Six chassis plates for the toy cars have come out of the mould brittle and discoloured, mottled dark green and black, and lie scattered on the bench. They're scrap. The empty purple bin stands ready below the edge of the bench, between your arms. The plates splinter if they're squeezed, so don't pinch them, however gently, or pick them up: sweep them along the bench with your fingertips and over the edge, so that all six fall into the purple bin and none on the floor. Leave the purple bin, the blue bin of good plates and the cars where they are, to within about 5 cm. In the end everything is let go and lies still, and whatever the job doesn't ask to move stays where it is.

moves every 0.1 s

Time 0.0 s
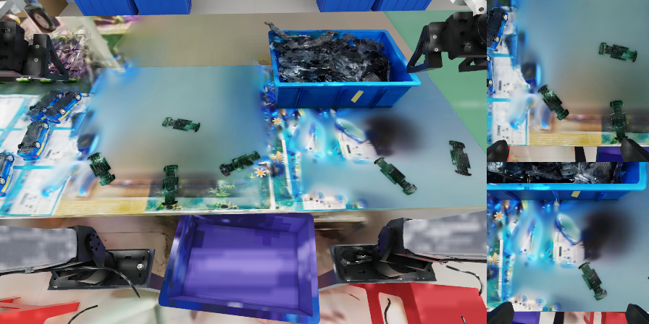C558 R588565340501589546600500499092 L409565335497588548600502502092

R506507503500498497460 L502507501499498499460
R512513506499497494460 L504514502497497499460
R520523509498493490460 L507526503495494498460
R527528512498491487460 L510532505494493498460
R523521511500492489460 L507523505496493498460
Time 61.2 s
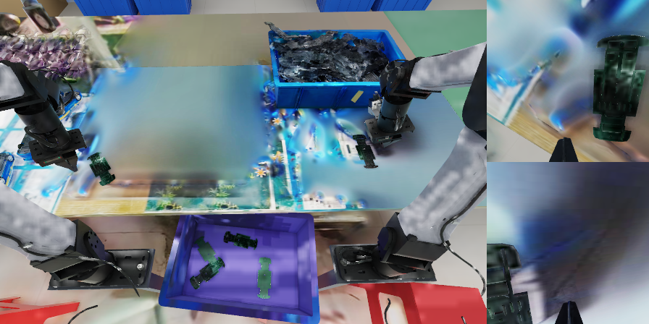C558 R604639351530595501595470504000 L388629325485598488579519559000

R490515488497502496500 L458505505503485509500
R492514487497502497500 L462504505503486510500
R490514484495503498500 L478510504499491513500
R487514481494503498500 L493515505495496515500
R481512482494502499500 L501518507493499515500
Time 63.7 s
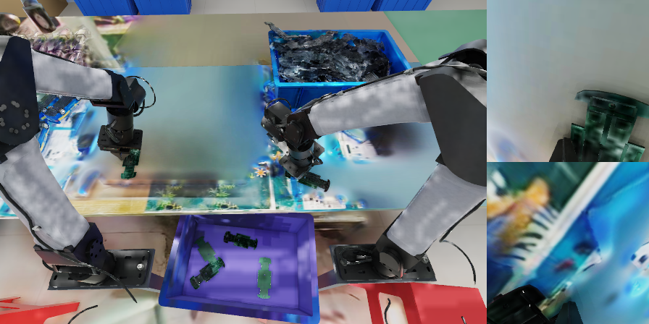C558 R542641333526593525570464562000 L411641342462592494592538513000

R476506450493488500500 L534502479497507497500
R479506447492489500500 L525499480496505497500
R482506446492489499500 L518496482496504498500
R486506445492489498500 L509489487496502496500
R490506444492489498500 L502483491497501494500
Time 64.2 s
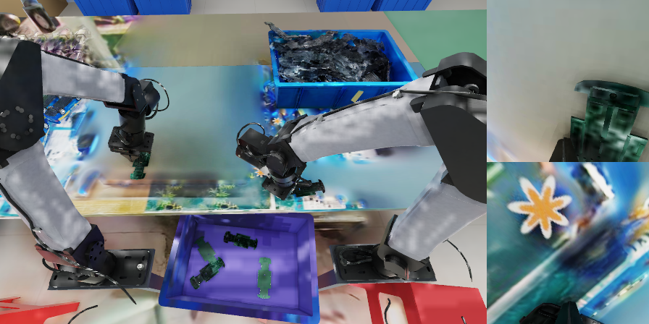C558 R528641319520593530555464575000 L418641340464593495593536505000

R493506444492488497500 L496479494498500492500
R495505444492488497500 L491474498500500491500
R495504447494488496500 L485471501503500492500
R496502451496489496500 L484470503504501493500
R506495454498491493500 L485472502504501495500
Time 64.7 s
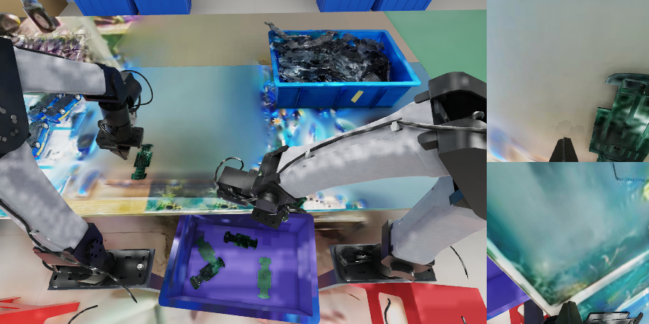C558 R519641303514594532538465586000 L414637340475597493597525507000

R516488459500492489500 L486474502504501496500
R520474474498497490500 L488476500504501497500
R518459489496502494500 L489476500504501497500
R513460499497504498500 L492478500504502498500
R515461513497511502540 L493478500504501499500
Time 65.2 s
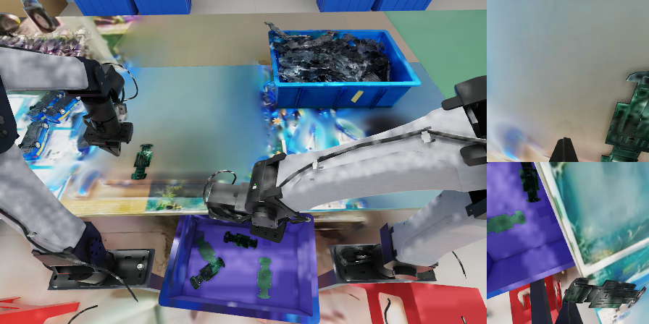C558 R518633295516594529532467589007 L410634341481598494598520507000

R522468522496516502540 L493479500504501499500
R522476519496514501540 L493480500504501500500
R522477519496515502540 L492480500504500500500
R524478519495516503540 L492479500505500501500
R528476523494520504526 L494480500505500501500
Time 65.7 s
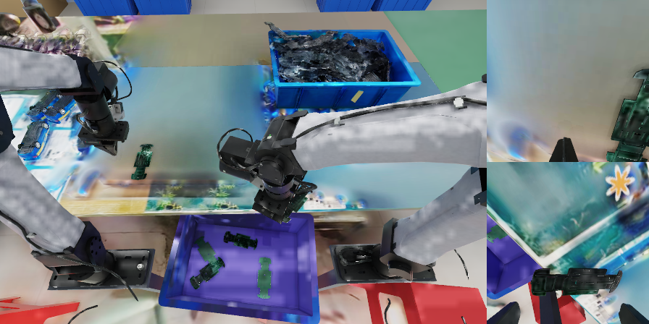C558 R524627306517597519554474580085 L408633341483598494598518507000

R531474527494522504510 L495481500504500501500
R532474523494521504500 L497483500504500501500
R532474520493520504500 L497484500503500502500
R534474518493520505500 L497484500503500502500
R534474517493521505500 L497484500504500502500
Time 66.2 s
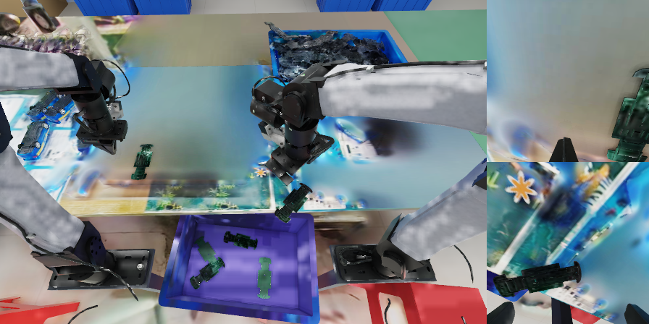C558 R534620321514599508579484560091 L408632341483598495598517507000

R534474515494521505500 L497484500504499502500
R534475513494521506500 L497485499503499502500
R534477512494521506500 L497485499503500502500
R532479509494520505500 L497485499503500502500
R524483502494514504500 L497485500504499502500
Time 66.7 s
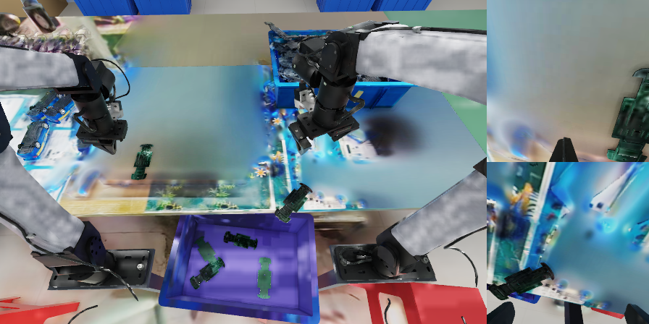C558 R546612333506600502594493533091 L408632341483598495598517507000

R519487499495511503500 L497485500504499502500
R517491497495510502500 L497485500504500502500
R516492498495509502500 L497485500504500502500
R515492498496509501500 L497485500504499502500
R511494496495507501500 L497485500504499502500
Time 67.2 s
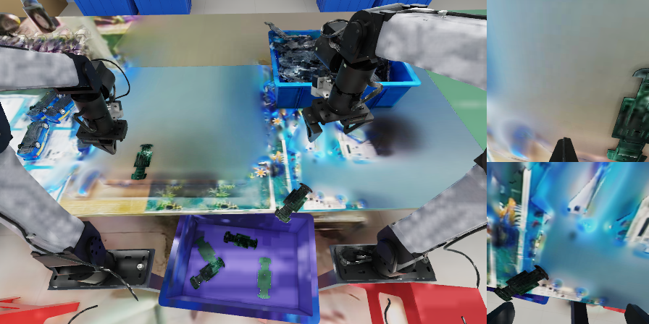C558 R552609337502600501598498522091 L408632341483598495598517507000

R509496495496505500500 L497485500504500502500
R508497495496505500500 L497485500504500502500
R509496495496505500500 L497485500504500502500
R509496496497506500500 L497485500504499502500
R509496496497506500500 L497485500504499502500
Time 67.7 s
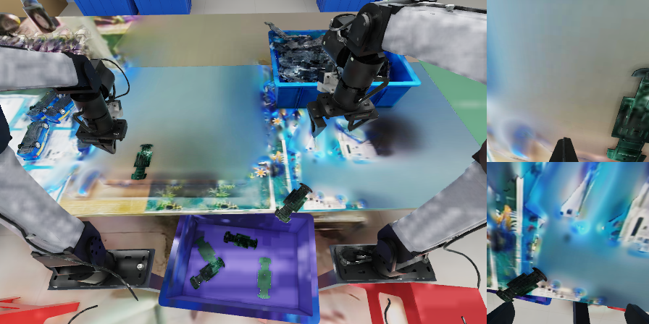C558 R554608339501600501599499517091 L408631341483598496598517507000

R507497494497504500500 L497487499503500502500
R505498492496503499500 L497489498
R503499491496503499500 L497490498
R503499491496502499500 L497490498
R503499491496502499500 L497490498
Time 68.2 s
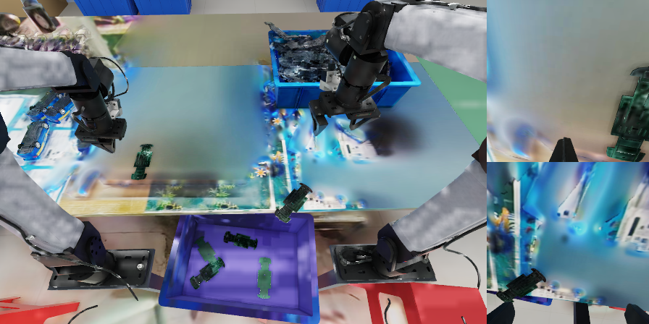C558 R555607339500600501599500516091 L408630341483599497598517507000

R503498491496502499500 L497490499
R503498491497502499500 L497491499
R503499491497502499500 L498495499
R503499491497502499500 L498497499
R503499491497502499500 L498498500
R503499491497502499500 L498498500
R503499491497502499500 L498498500
R503499491497502499500 L498498500
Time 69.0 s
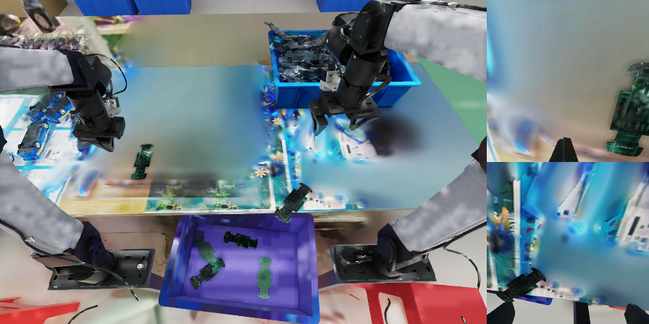C558 R555607339501600500599499516091 L408629341483599498598517507000

R503499491497502499500 L498498500
R502499493497502500500 L498498500
R502499495 L498498500
R501499496 L498498500
R501499497 L498499500
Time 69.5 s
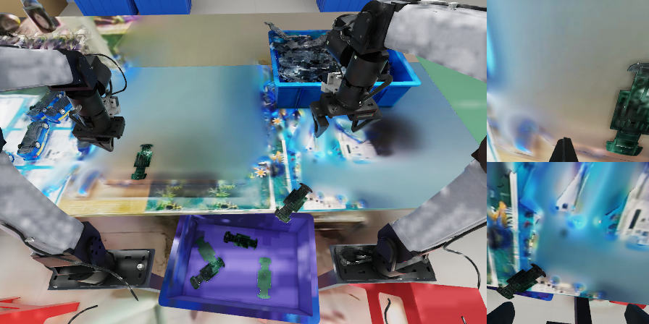C558 R556607338501600498599499514091 L408628341483599498598517507000

R501499498 L498499500
R501499498
R501499498
R501499498
R501499498 L498499500
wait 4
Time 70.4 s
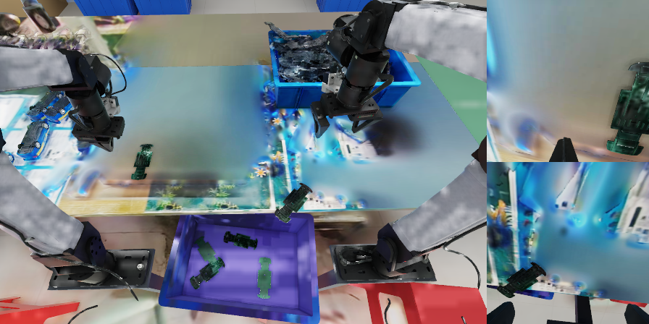C558 R556607337501600497599500514091 L408628341483598498598518507000

hold
hold
hold
hold
R499503501504494498460 L499512504501498504500
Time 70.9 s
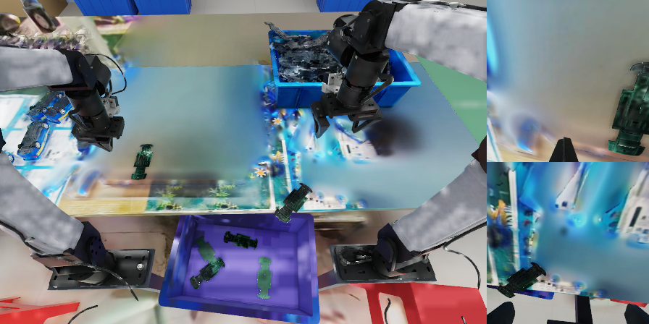C558 R556607337501600497599500514081 L407628341482598498598518507000

R498507503507489497460 L499524507502497508500
R496513502509484496460 L502532508502497512500
R495515505510479495460 L507540505501497514500
R494515505510478494460 L513542501498499512500
R496515506510479494477 L515540498498499510500
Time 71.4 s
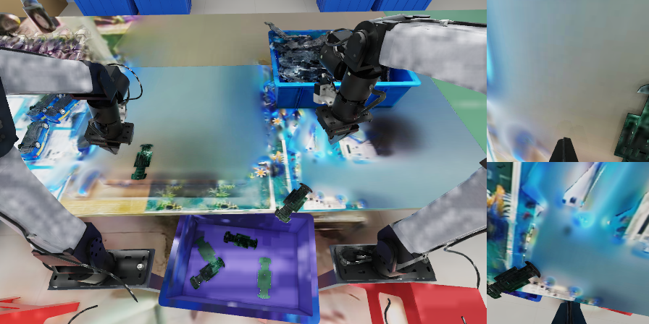C558 R555613334503600499596497529002 L409635342469595499595531508000

R497515504510480495500 L516536498498498506500
R497514504509481495500 L518534497498498503500
R496512505509481495500 L519532493496498500500
R496512506509481495500 L519531488495497499500
R497513504509481495500 L523525490496498499500
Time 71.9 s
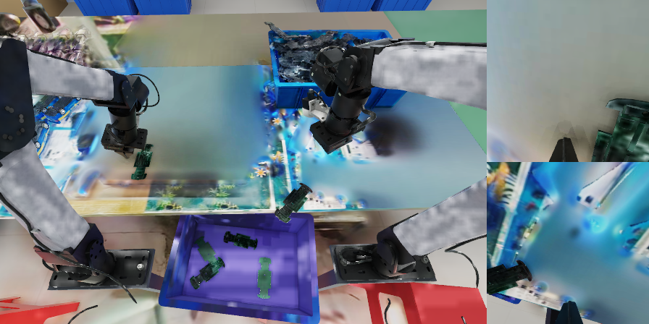C558 R553619331507600503588493546000 L414640343466594498594534508000

R497513504509481495500 L527522494497498499500
R496512504509481495500 L531519498498504498500
R496512505510482495500 L532518502498509498500
R497512504509482494500 L536518501498513497500
R497512503508483495500 L540517499498516497500
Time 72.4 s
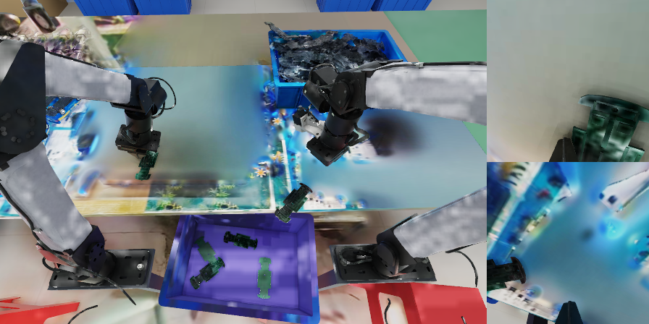C558 R553625328510599507578488562000 L424641343465594502594535500000

R497510503508485495500 L545517496498519496500
R498509503507486496500 L548516492497522496500
R499507503507488496500 L548515487497523496500
R500505502506490496500 L549514483497523496500
R500503504506492497500 L547514478497522496500
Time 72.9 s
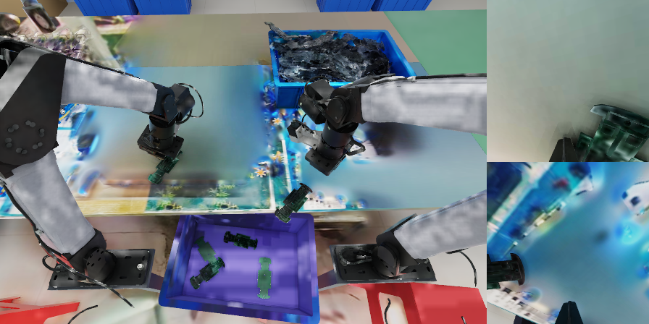C558 R552629325511599509570485570000 L439641342466593512590535475000

R499501506506494498500 L548514475496521496500
R499499507506495498500 L546514472496520496500
R499499507506496498500 L545514469496518496500
R500499507505496498500 L543514466496517496500
R500499507505496498500 L542513464496515496500
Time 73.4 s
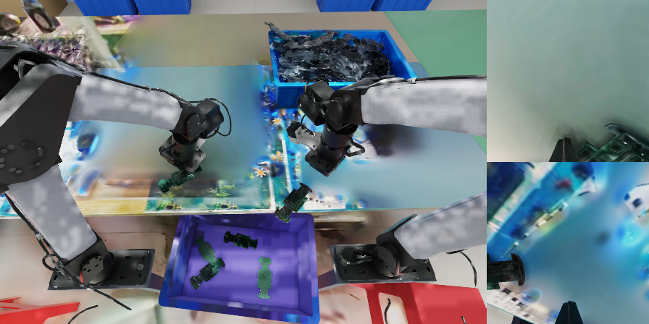C558 R552629325511599510569485571000 L456641334470593520580536452000

R500499506505496498500 L540513463496514496500
R500499506505496498500 L538513462496514496500
R500499506505496498500 L534513459495513497500
R500499506505496498500 L532513457494513498500
R500499507505496498500 L527513453493512500500
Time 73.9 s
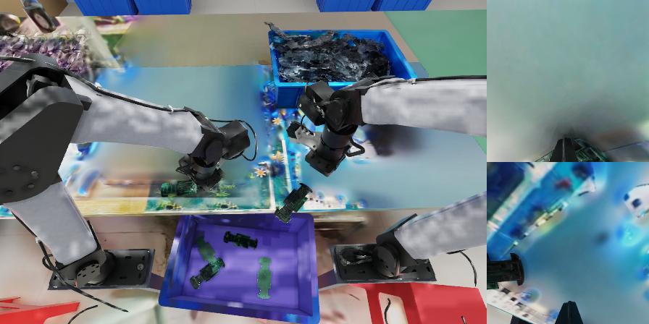C558 R552629326512599511568484571000 L470641324475593526568536436000

R500499506504497498500 L521513450492512502500
R500500504503498499500 L516513447492508503500
R500500503 L511514445492504503500
R500500502 L507514443493496504500
R500500502 L504515443494489505500
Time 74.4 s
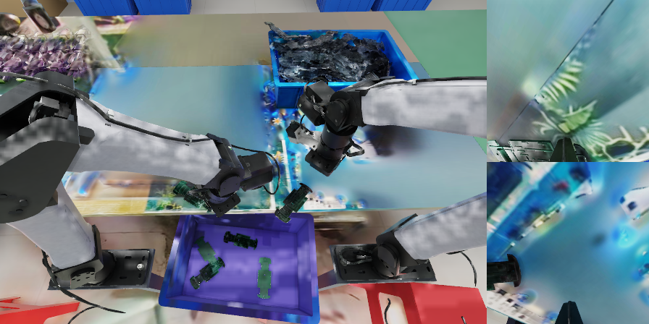C558 R552629326512598513567482572000 L480641308479594527560535428000

R500500502 L499512445495485508500
R500500502 L496510448496483511500
R500500502 L496496464497486509500
L495481478497489506500
L494474488498492504500
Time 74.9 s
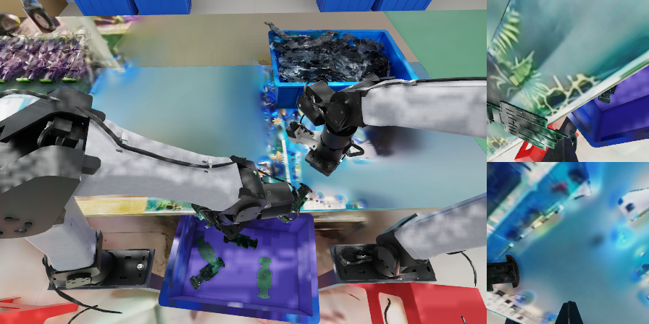C558 R552629327513598514566481572000 L484638296473593525566537435000

L490471500496490500500
L486469510495487497500
L485476511495487497500
L480482514493484497540
L477488514492482497540
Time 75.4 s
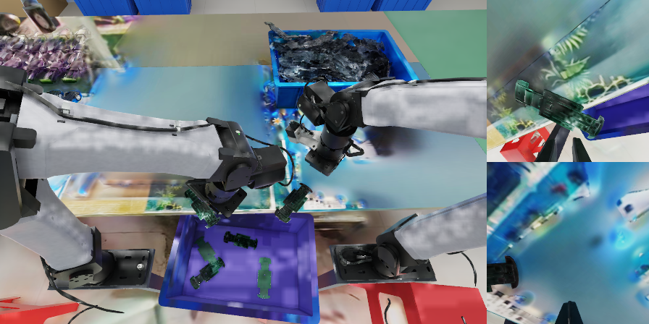C558 R552629327513598515566481572000 L481627303475595520578532446027

L473488519491479496540
L473486521491478494540
L475485518492478493540
L476485517492479492526
L476486516492479492510
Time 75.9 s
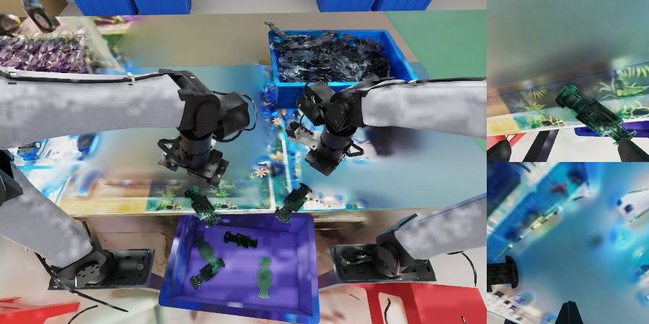C558 R552629327513598515566481572000 L469620316479597509593522472090

L476486516492479491500
L476485516493479491500
L476485515494479490500
L477485514495479490500
L479486512495480490500
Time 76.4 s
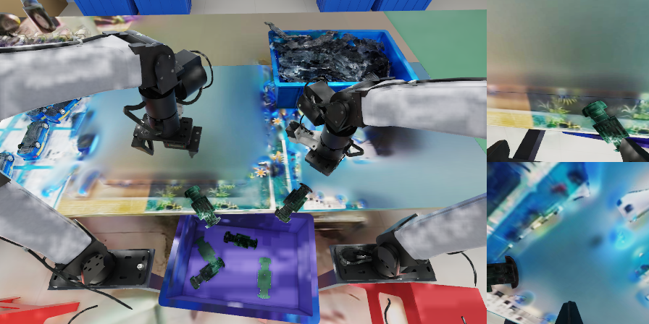C558 R552629327513598515566481572000 L456613327487599502599513502091

L487490507495485491500
L492493504496488492500
L495495502496490492500
L495494503497490493500
L496494504498491493500
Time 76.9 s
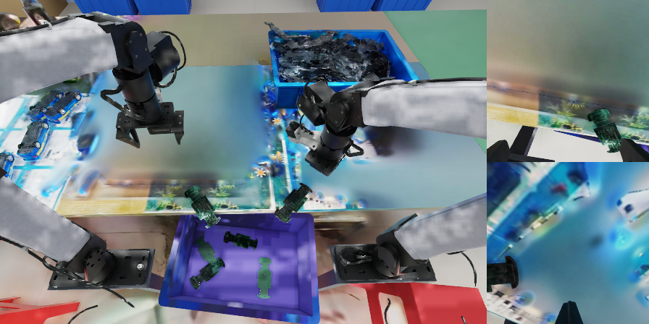C558 R552629327513598515566481572000 L448609332493600500598507517091

L499495502498493494500
L501497500498494494500
L502498500498494494500
L502498501498494495500
L501497502499494495500
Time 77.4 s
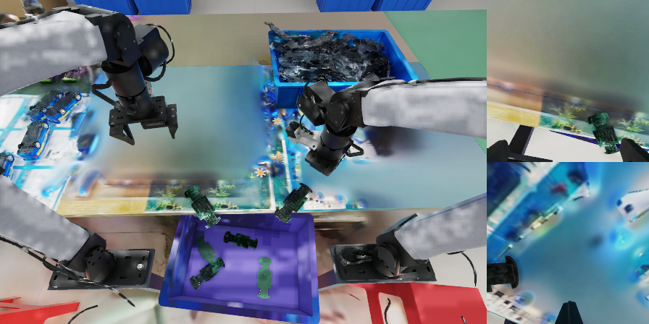C558 R552629327513598515566481572000 L445608334495600500597505523091

L502497502499495495500
L503499500498496495500
L506500499498497495500
L507500498498498495500
L508501497498498495500
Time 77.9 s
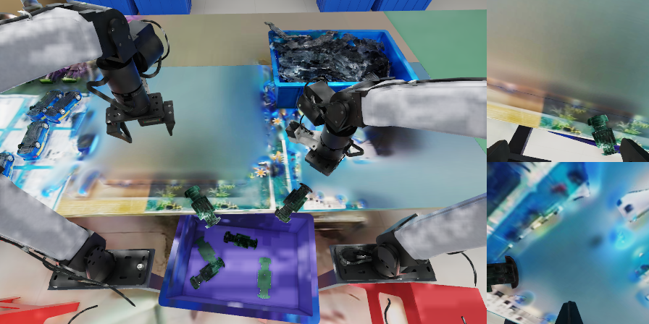C558 R552629327513598515566481572000 L444607335495600501597504526091

L508501497498498496500
L508501497498498496500
L507501497498498496500
L507501497498498496500
L507501497498499496500
L507501497498499496500
L508501497498499496500
L508501497498499496500
L507501497498499496500
R499509501502502498500 L511505498499504496460
R497519501503505497500 L514510500501510496460
R497525499506506494500 L517514499502516497460
R497528500508508492500 L518518499502521498460
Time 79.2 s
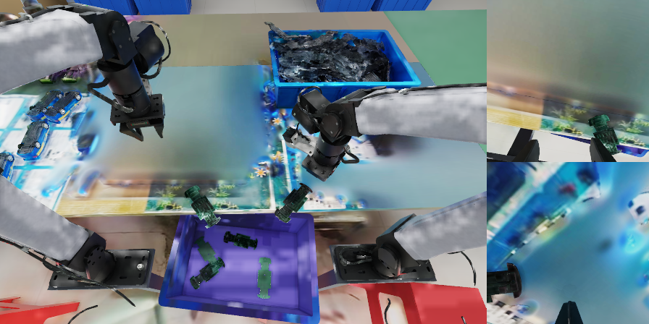C558 R551633325515597518566477572000 L445608334496600502598504519033

R496528496507507492500 L518520498502523499460
R496526494505506493500 L517520498502523500476
R495522491502505495500 L515519498502523500495
R494521489500504497500 L514518498503522501500
R498518482497505496500 L513518499503522501500
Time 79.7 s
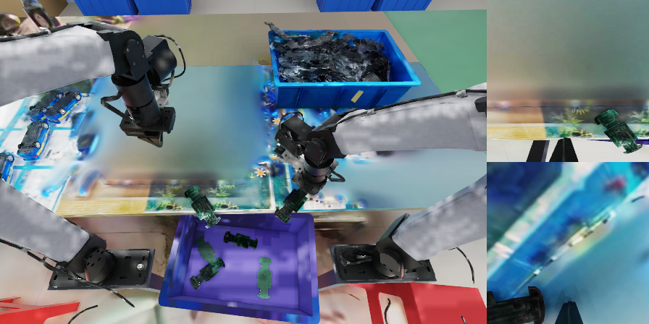C558 R547641321521595521565470570000 L449613332495600503600505494000

R503515475494506493500 L512518498503522502500
R500512474494507494500 L512519499503522502500
R496510471493507495500 L511519498503521502500
R491509467492509497500 L511518498503521502500
R487508465491510498500 L512518498503521502500
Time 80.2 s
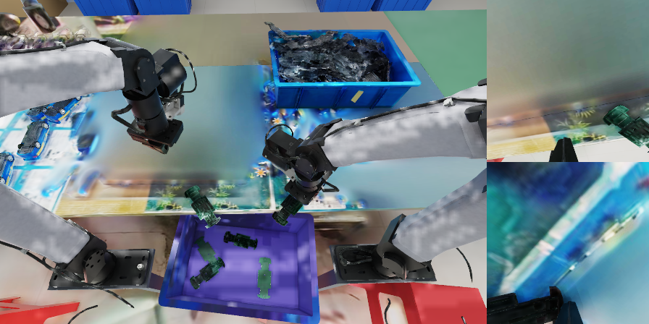C558 R543641316524594524566466567000 L451618330493600505595508470000

R484508461491513498500 L512518498503522502500
R482508459491515497500 L512519497503522502500
R487504455491514492500 L511518497503521502500
R494501452491512487500 L511518497503521502500
R499487465492510489500 L511517498503520502500
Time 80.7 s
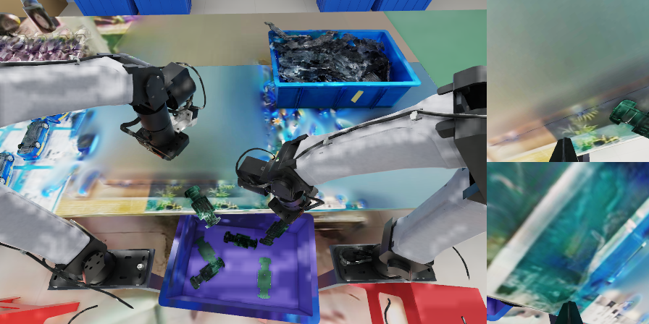C558 R534641303528594520569466564000 L453622328491599508585512449000

R502473481494509493500 L510516498503518502500
R503463495496507496500 L510515498503516501500
R506461509496512501540 L510515497502516501500
R510461519496517505540 L510516496502517502500
R513472517496516503540 L509514497502514501500
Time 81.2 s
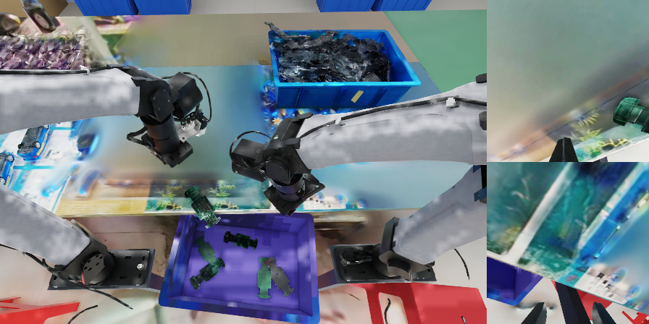C558 R532629306526596515578471555042 L455625327489599511574516434000

R515478517495516503540 L508515496501513501500
R516481517493517503540 L507515495501513501500
R518479522493521506526 L507514494500512501500
R518476526494524507510 L506514493500510501500
R518476523494523508500 L506511496501507500500
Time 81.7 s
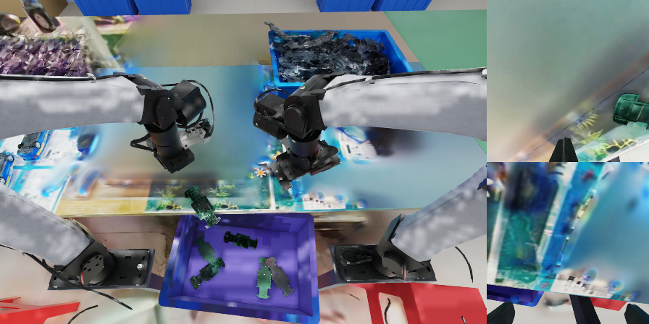C558 R538623317521598506592479533091 L455628326488599512566517426000

R518476521494523508500 L505510496501505500500
R520477520494523508500 L505508497501504500500
R521477520494524509500 L505508498501503499500
R521477520494525509500 L505508498
R520479518494524509500 L505508497
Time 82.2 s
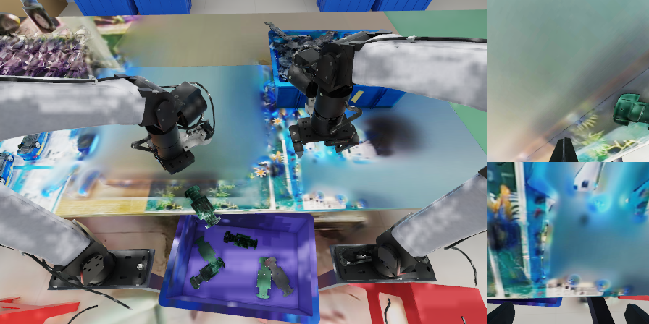C558 R547614329510599501599490503091 L455628326488598513564517425000

R513485510494517507500 L505508497
R511490506493514506500 L505508497
R509493504493513505500 L505508497
R509493506494512504500 L505508497
R509495507495512504500 L505508497
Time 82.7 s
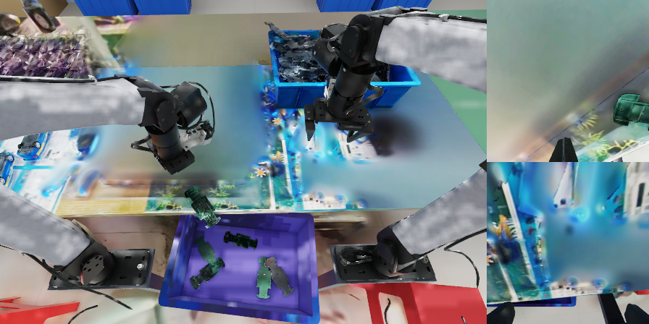C558 R552609335503600501599497487091 L456628326488598513564517425000

R506498504494510503500 L505508497
R505500503494508503500 L504507497
R504500503495507502500 L503504499
R504500504495507502500 L502502500
R505499505495507502500 L502502500
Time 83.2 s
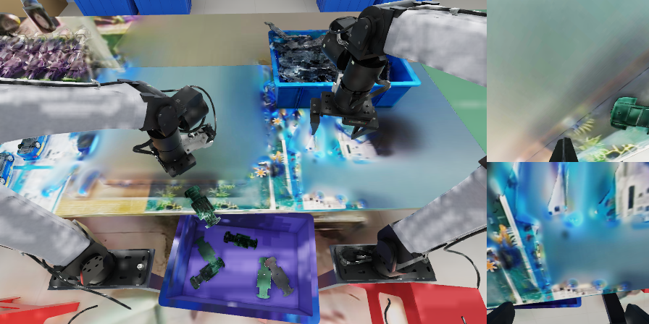C558 R554607337501600501598499481091 L456630325489598514563518424000

R505499505495507502500 L501502500
R503500503495506502500 L501502499
R501502500495505502500 L501502499
R500503499495504502500 L501502499
R500503499494504501500 L501502499
R500503499495504501500 L500502499
R500503499495504501500 L500502499
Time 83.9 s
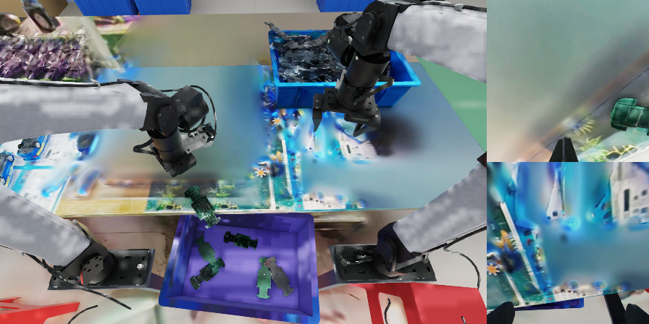C558 R555607338500600501598500478091 L456630325489598514563518424000

R500503499495503501500 L501502499
R500503499495503501500 L501502499
R500503499495503501500 L501502499
R500503499495503501500 L500502499
R500503499495503501500 L500502499
R500503499495503501500 L501502499
R500502499495503501500 L500502498
R500501499497502501500 L500502498
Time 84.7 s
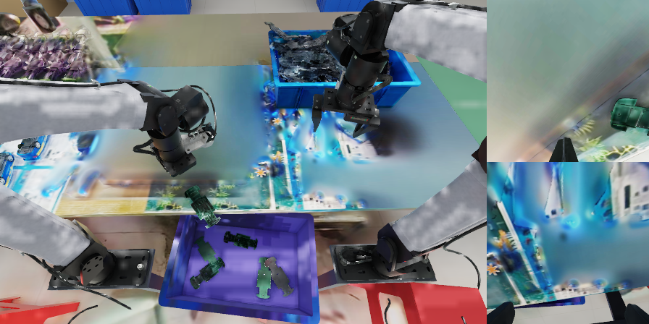C558 R555607338500600498597499476091 L456630325489598514563518424000

L500502498
L501501499
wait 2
L502511499500498502500
L502520500502496503500
L502527499506495507500
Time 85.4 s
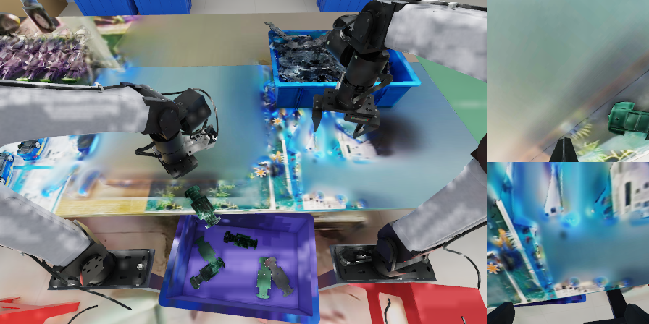C558 R555607338500600497597500476091 L457632325489598516562519424000

L500531499509494510500
L501529495508495510500
L502525493506496508500
L503522491503496505500
L504521488500496503500
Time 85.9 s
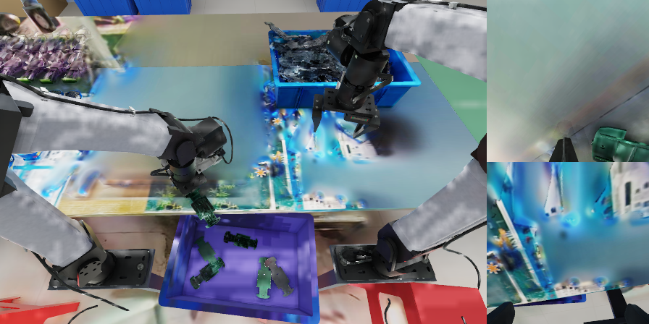C558 R555607338499600497597500476091 L460640320481596522560529425000

L499518482497495505500
L494515477495494507500
L497513473494494507500
L499512470493494507500
L503511466492492506500
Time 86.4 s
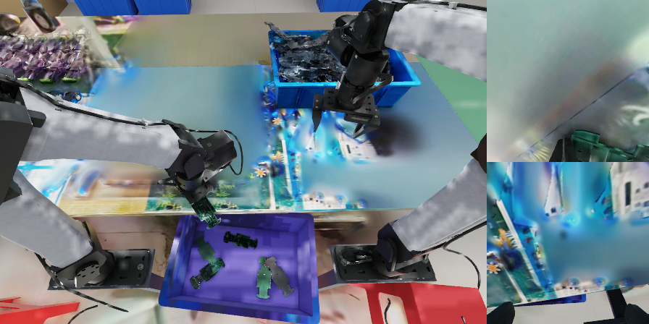C558 R555607338499600497597500476091 L464641316478594526561533428000

L506510464491490504500
L509509459491488504500
L512509456490486504500
L508505452491487508500
L502501451491488512500
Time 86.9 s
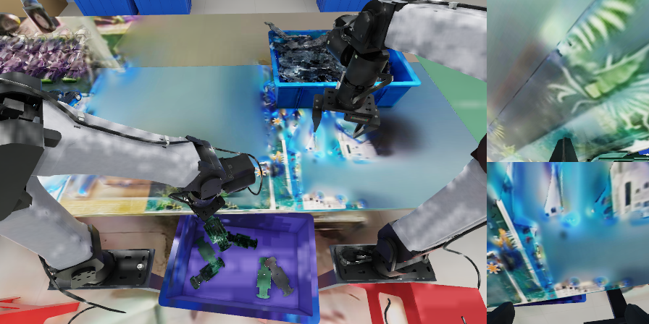C558 R555607338499600497597500476091 L471641305475594524564534431000

L499482463492490510500
L497463479493492507500
L492455502494487501540
L487454516494483496540
L478461524494477494540
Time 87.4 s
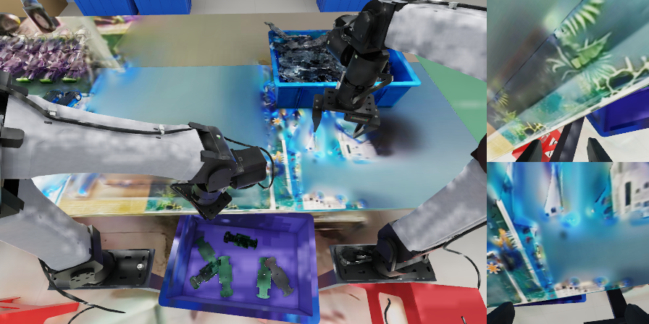C558 R555607338499600497597500476091 L473630304476596517573530438043

L474470525493476495540
L474476522491477496540
L476477521491477495526
L477475520492477493510
L477474519492477492500
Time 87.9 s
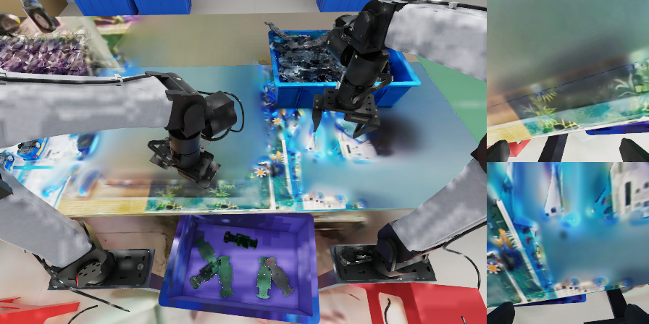C558 R555607338499600497597500476091 L464622317480598507591521463091

L476473517492477491500
L476473517493477490500
L475473516493477490500
L477474513494478490500
L484479507494484492500
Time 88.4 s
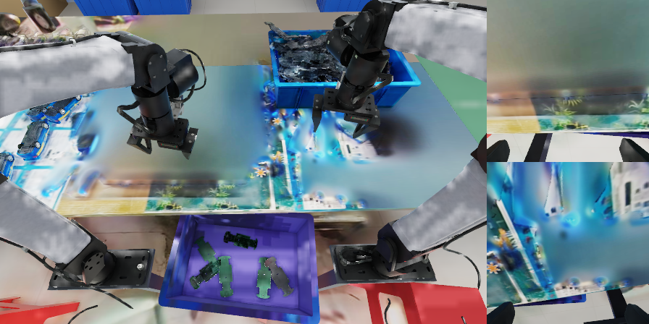C558 R555607338499600497597500476091 L454614328490600500599510491091

L488482504495486493500
L490484502496488494500
L489484504496488494500
L490486504497488494500
L493487502497490495500
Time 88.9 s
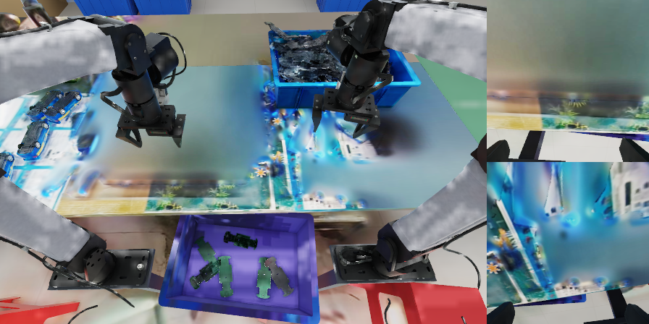C558 R555607338499600497597500476091 L449611331495600499600505503091

L495489500497491496500
L496489500497492496500
L495489501498492496500
L494489502498492496500
L494490502498492496500
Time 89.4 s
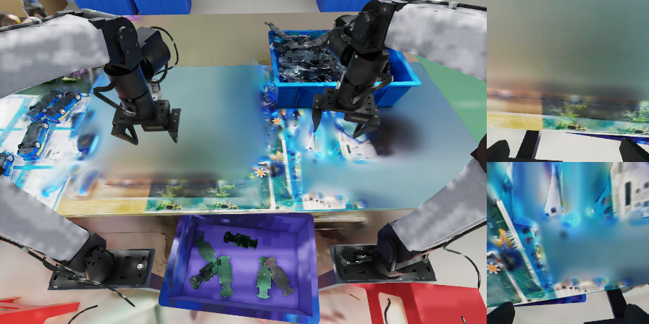C558 R555607338499600497597500476091 L447609333497600499600503508091

L496490500498494496500
L499492498497495496500
L500492497497496497500
L500492497497496497500
L500492497497496497500
